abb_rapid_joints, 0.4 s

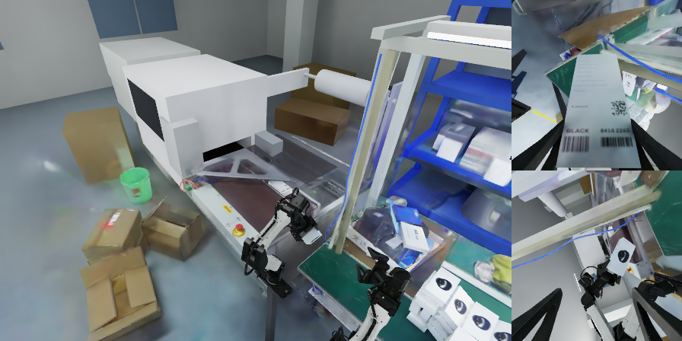R joints 4 40 40 -14 -56 99, 215 -75 305, 48 87 -13, -37 6 -93, 94. L joints 8 52 64 -75 23 -65, 198 193 234, 48 -32 -81, 77 -28 57, 81. Camera -572 -286 1244, 53 61 -59, 75 -66 0
T_ROB_R: MoveAbsJ [3.8,40.3,39.8,-13.6,-56.5,99.1], vmax, fine, tool0;
T_ROB_R: g_MoveTo 94.0;
T_ROB_L: MoveAbsJ [8.0,51.8,64.3,-74.5,22.6,-65.4], vmax, fine, tool0;
T_ROB_L: g_MoveTo 80.8;

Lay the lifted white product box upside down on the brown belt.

T_ROB_R: MoveAbsJ [3.0,40.3,39.3,-17.1,-58.0,99.0], vmax, fine, tool0;
T_ROB_L: MoveAbsJ [11.2,60.9,71.6,-78.4,10.6,-60.1], vmax, fine, tool0;
T_ROB_L: g_MoveTo 58.5;
